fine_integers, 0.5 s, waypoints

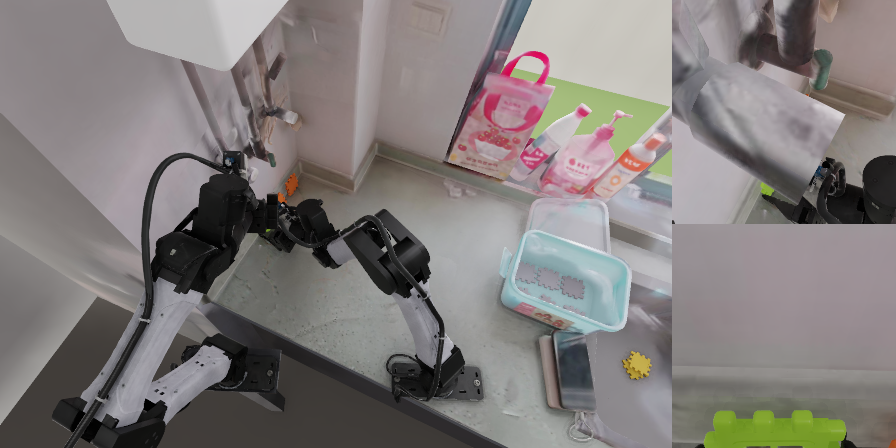R 366 192 34, 37 86 -37, 92 -39 0, 54. L 277 177 302, 84 0 -55, 0 -100 0, 92. Camera -139 -15 928, 50 2 -86, 4 -100 0
36642,19162,3425,-18213,-12014,-12422,5406,27684,17742,30247,-27600,6,-14925,9180

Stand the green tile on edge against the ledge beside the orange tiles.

36376,18776,4097,-18205,-12025,-12427,7034,27686,17739,30259,-27586,29,-14943,9180
